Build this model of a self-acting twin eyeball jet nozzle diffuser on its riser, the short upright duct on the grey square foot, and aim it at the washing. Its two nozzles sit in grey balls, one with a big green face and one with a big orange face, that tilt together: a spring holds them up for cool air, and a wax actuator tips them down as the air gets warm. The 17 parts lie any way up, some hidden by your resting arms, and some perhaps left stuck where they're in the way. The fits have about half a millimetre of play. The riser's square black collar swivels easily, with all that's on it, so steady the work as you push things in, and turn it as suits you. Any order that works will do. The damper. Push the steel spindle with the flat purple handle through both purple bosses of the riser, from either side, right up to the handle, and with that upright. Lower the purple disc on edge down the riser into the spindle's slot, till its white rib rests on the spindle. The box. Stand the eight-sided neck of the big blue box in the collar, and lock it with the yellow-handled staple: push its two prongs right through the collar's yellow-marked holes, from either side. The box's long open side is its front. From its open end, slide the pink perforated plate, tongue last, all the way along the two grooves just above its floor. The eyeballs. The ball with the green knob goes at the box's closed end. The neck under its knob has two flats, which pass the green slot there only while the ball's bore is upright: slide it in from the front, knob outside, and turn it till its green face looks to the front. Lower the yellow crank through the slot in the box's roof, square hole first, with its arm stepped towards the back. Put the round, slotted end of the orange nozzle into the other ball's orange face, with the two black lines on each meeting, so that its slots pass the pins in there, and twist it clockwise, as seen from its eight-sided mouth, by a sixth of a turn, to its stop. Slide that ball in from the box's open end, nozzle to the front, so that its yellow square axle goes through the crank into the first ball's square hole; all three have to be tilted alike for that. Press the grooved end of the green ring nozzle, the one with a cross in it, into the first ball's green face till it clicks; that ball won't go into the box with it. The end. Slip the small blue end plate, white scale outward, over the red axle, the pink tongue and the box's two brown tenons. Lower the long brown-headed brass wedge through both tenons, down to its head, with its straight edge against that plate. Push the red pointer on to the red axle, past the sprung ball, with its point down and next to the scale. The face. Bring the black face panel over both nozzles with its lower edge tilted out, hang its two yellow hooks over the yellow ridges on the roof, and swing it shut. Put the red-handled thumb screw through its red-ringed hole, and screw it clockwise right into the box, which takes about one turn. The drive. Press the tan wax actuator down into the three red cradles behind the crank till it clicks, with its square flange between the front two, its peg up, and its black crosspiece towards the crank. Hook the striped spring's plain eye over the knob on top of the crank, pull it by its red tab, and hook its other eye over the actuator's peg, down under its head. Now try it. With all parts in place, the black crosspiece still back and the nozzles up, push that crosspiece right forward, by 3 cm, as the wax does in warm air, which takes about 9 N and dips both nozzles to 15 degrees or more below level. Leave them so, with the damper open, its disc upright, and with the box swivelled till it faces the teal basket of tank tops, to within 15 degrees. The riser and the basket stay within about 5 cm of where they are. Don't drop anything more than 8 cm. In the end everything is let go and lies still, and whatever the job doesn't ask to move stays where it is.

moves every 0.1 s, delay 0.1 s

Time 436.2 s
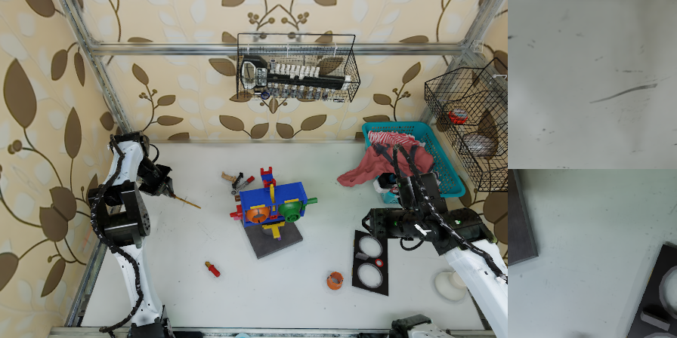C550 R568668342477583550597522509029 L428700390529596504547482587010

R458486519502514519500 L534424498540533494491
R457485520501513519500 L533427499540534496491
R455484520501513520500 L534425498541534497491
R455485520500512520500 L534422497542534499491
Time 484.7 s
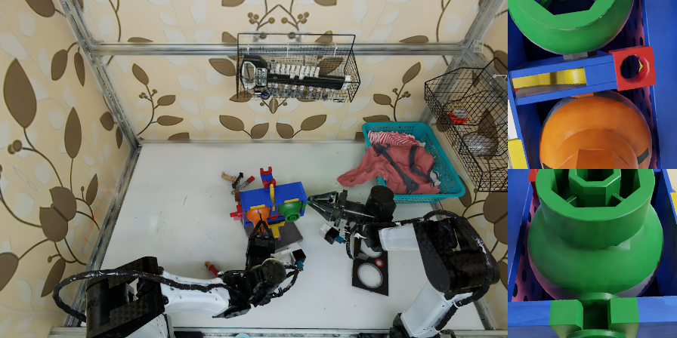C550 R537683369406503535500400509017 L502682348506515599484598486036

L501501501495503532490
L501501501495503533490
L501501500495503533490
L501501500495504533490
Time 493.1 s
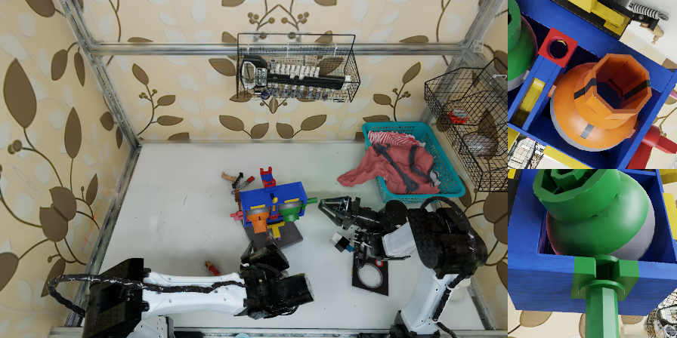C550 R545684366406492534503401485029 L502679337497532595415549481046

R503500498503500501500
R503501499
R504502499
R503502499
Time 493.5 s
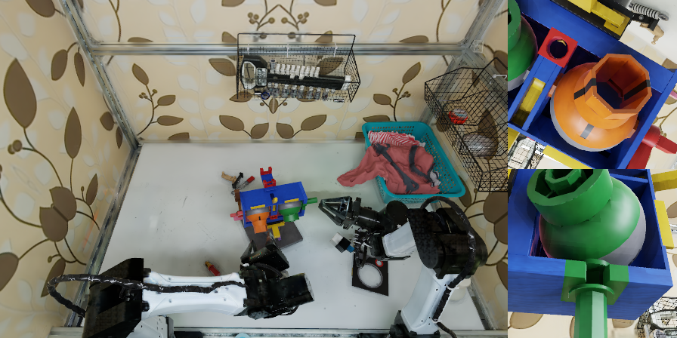C550 R545683365406491533503402482029 L502679337497532595415549481046

R502501500
hold
hold
hold
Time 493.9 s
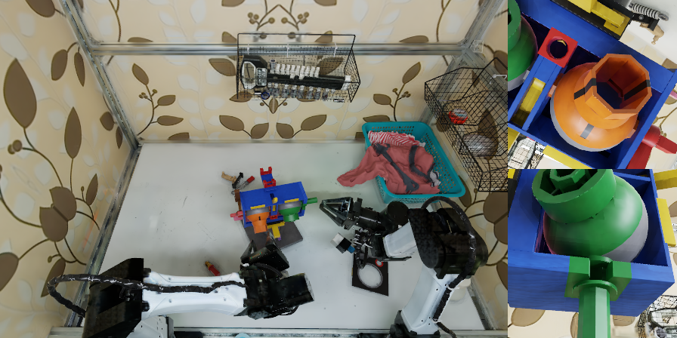C550 R545683365406491534503402482029 L502679337497532595415549481046

R504499498487503502500 L486489511488495497485
R509498496474506504500 L471477523477490493485
R520493491466514509500 L458464532468486486491
R528490490464521512500 L451459531465486481500
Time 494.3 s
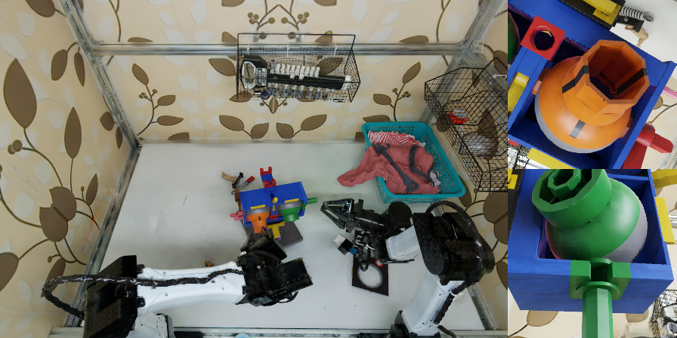C550 R547683363407494537504400493029 L498675343491542590419549469032

R531496491459524514500 L449463525464490478500
R530499494456525515500 L451470521463495477500
R530501495454525516500 L455473520467499473500
R530506494452526517500 L460470518471501468500
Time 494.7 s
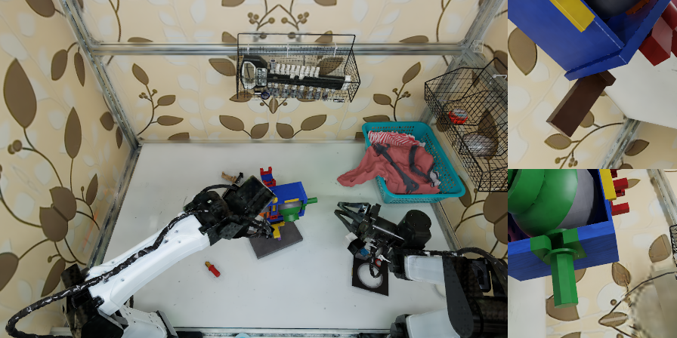C550 R556676358417499556516403521029 L479659358489568572443555439032

R530513492449526518500 L469482522475503464500
R530518491448527518500 L476494527477505461500
R531518490448528518500 L491526531475506462500
R532513489450529517500 L503544534475507463500
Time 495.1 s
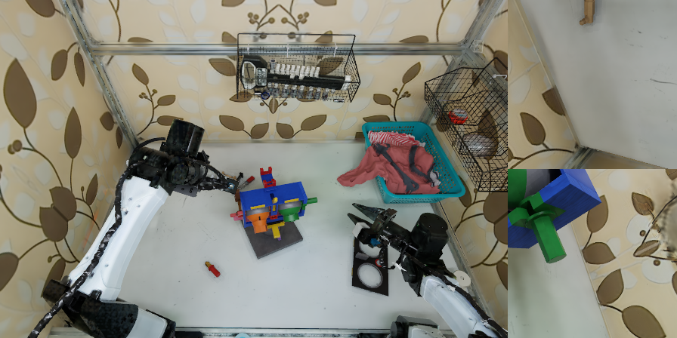C550 R564674355433513573537421548029 L460651371506582557471556423032

R532511486452530517500 L512552535477506463500
R532511482453531517500 L512548539481503462500
R532510480455533516500 L508541544485499461500
R532508478456534515500 L506536547487496460500
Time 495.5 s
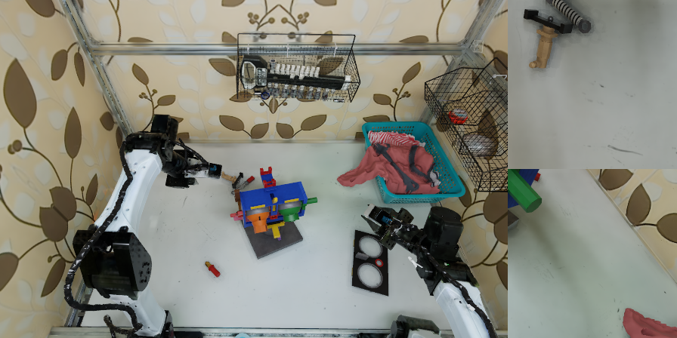C550 R575673353453540579565455561029 L455675386534589531491536407032

R532506476458535513500 L506535549488494460500
R533505475460536511500 L506535548487492459500
R533505473461537510500 L504535548487491458500
R534504472462538508500 L502535548487489457500
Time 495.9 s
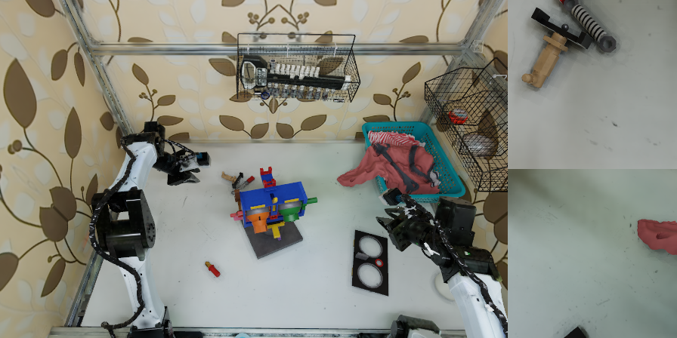C550 R583672349471561573584479551029 L452692400556580523508522403032

R532503473465536506500 L502529544489489459500
R530501473469534504500 L502524540490489461500
R523501476476527503500 L505509530493492468500
R517501480482521502500 L506498522496495474500
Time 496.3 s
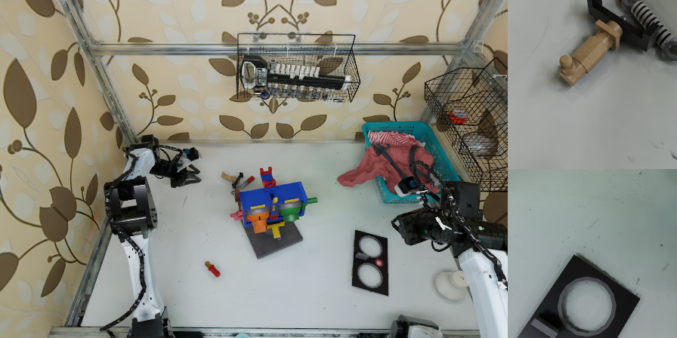C550 R592672343490584554597498523029 L448711415577560523527502404032

R510500485489513501500 L507487511498497481500
R506498490494508500500 L506483505500499485500
R504496494498505500500 L505484502500500489500
R503494498500504500500 L504486501500500490500
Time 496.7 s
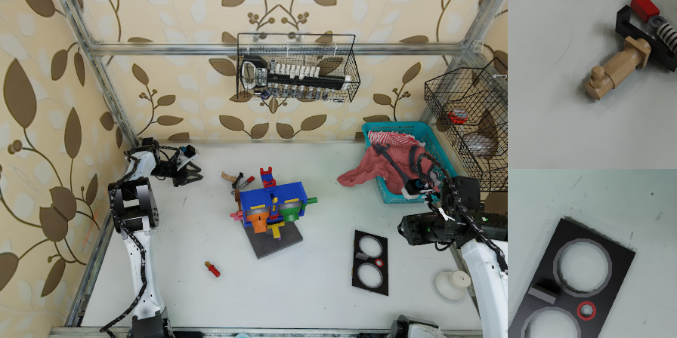C550 R594674339493588546599500514029 L449711418581553524530498405032

R502493500501503500500 L503488500500500491500
R502493500 L503491498499500491500
R501494500 L503493498499500493500
R501496500 L502495499499500495500
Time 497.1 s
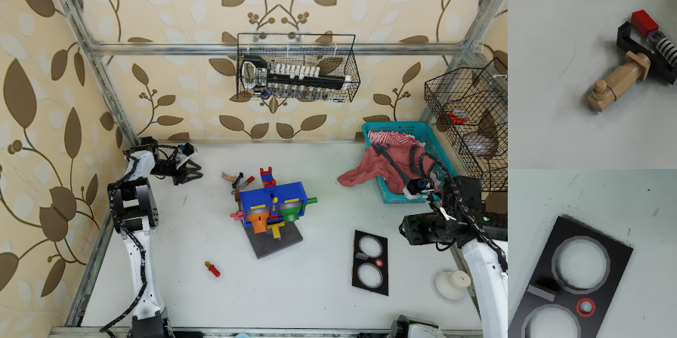C550 R595673339494589546599500512029 L449708418583550525530498405032

R501498500 L502498499499500496500
L502500499
hold
hold
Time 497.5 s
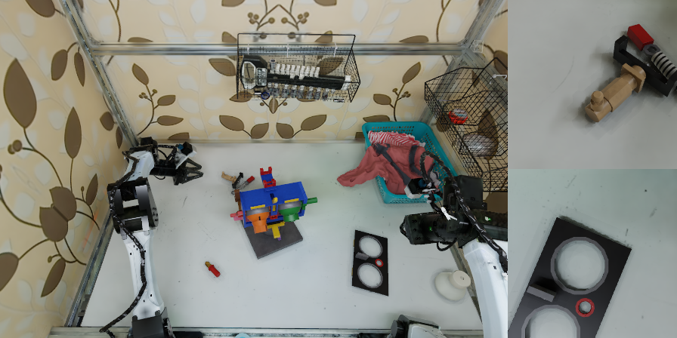C550 R595672339495588546599500511029 L450707418585546525530496405032

hold
hold
L512508502
L524514505
L534518508
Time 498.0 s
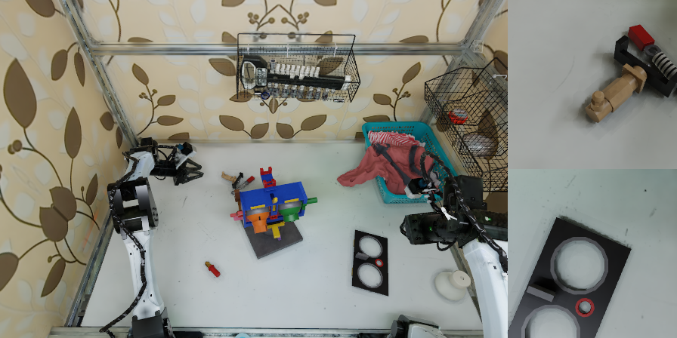C550 R595672339495588546599500511029 L450709418585546525531494405032

L541515512503502502500
L539511515505501503500
L532512515504500503500
L523515513502498503500
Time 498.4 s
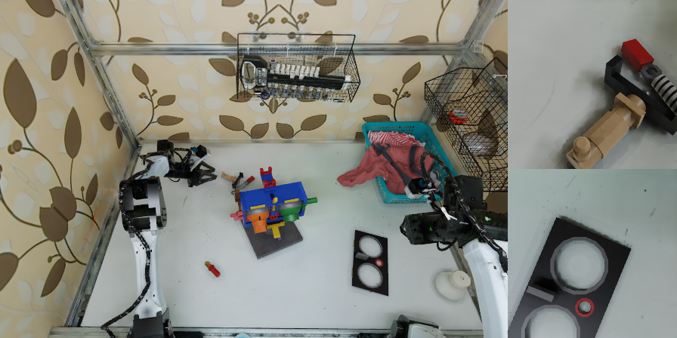C550 R595672339495588546599500511029 L463713419587544522528493404032

L517514512502498504500
L510513510502498504500
L507512508502498504500
L504509506502498504500
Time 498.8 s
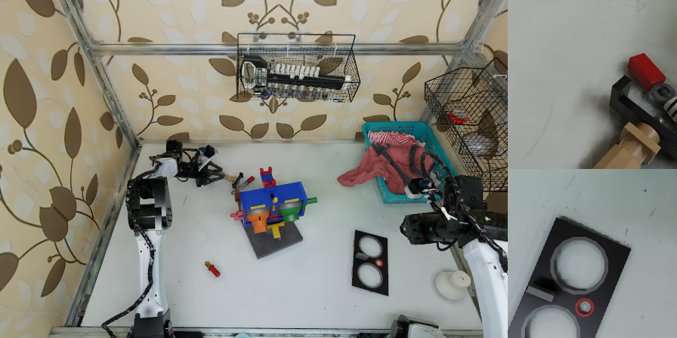C550 R595672339495588546599500511029 L468716422587544523528494404032

L504508504502499504500
L504507503502499504500
L503506503502499504500
L503506503501499504500
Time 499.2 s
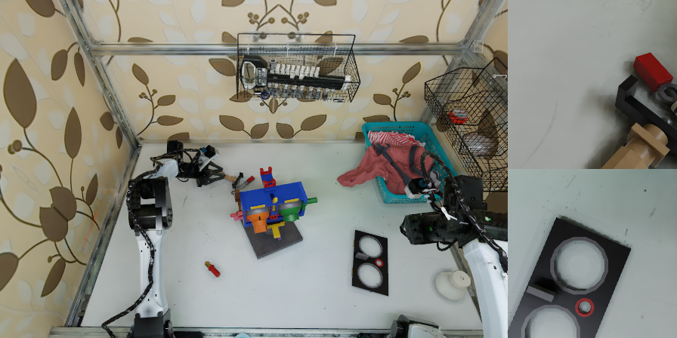C550 R595672339495588546599500511029 L468716422587544523529494404032

L502505503501499504500
L502504503501499504500
L501502502
hold
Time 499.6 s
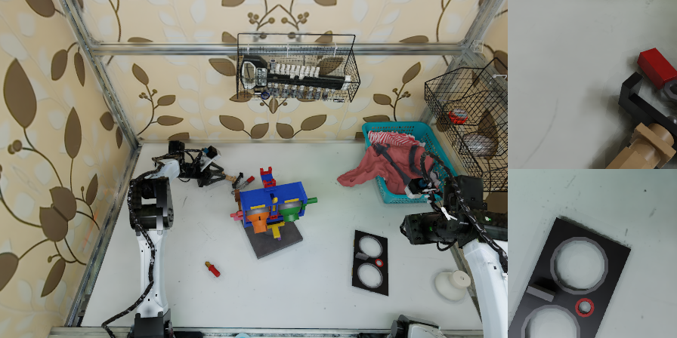C550 R595672339495588547599500511029 L469718423585546524529495405032

hold
hold
hold
hold
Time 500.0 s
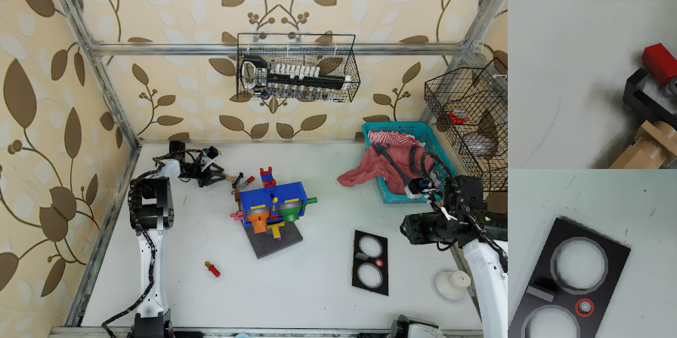C550 R595672339495588547599500511029 L469719423585547524530495405032

hold
L500498500
L500498500
L500498500
L500498500
L500497500
L500497500
L500498500
L501497500
L500497500
L500497501
L500497501
L501497501501501499468
L500497501501501499468
L500498501501501500488
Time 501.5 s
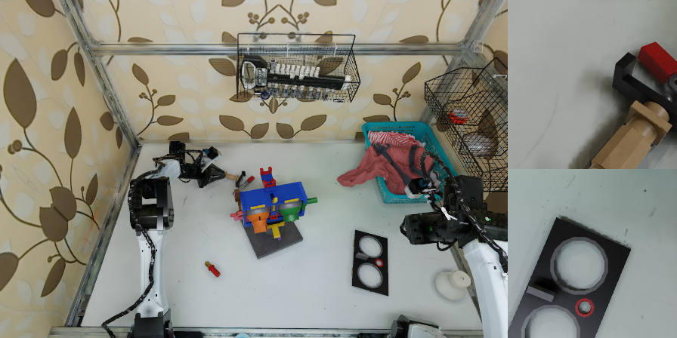C550 R595672339495588547599500511029 L469719423585547524530495405006

L501498501
L501498501
hold
hold
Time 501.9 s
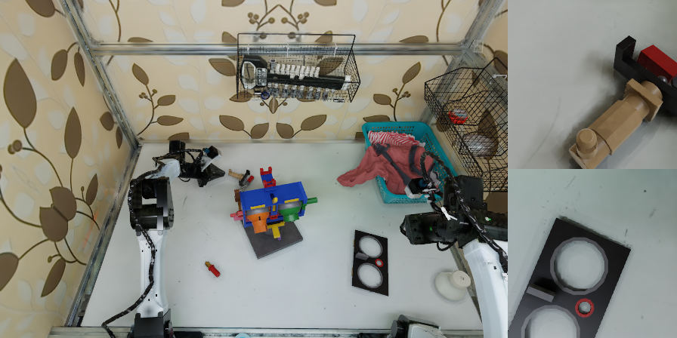C550 R595672339495588547599500511029 L469718423585547525530496405000

hold
L500502499
L501502499
L501502499
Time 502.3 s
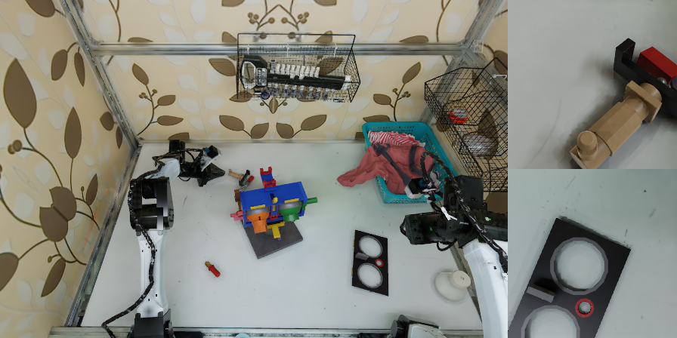C550 R595672339495588547599500511029 L469717423585547524529496405000

L500502499
L500503499
L500502499
L501502499
L500503499
L500503499
L500503499
L500503499
L500503499
L500503499
L500503499
L500502499
L500502500
hold
L493498498
L486493497
L479488495
